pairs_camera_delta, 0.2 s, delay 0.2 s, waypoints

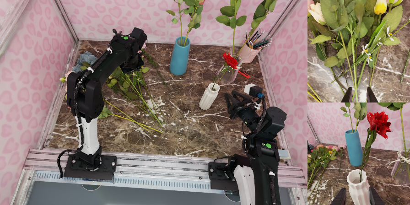R 305 -30 731, -38 -75 55, 92 -26 29, 32. L -105 -155 887, -8 19 98, 88 -45 16, 20. Camera 871, 0 -46 -89

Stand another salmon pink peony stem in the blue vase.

R: position x=+0 y=+0 z=+0 rotation rx=+0.4 ry=-0.5 rz=-0.3 grip=-1 | L: position x=-13 y=+25 z=+41 rotation rx=-6.7 ry=-1.8 rz=-2.4 grip=-1
